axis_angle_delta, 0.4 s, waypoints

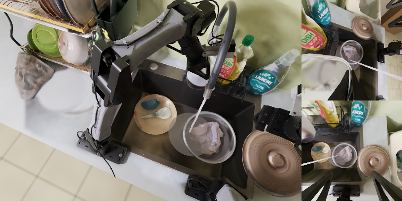R 233 -278 453, 46 0 -89, -1 -100 -1, 92. L 342 -60 429, -11 -65 -75, -94 -17 29, 7. Camera -38 4 907, 41 16 -90, 37 -93 1

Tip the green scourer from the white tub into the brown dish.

right position: 0.0 0.0 0.0; rotation: -0.15 -0.82 0.55 0.1
left position: 1.3 -0.1 -0.1; rotation: 0.71 -0.70 0.09 0.3; gripper: 0.0
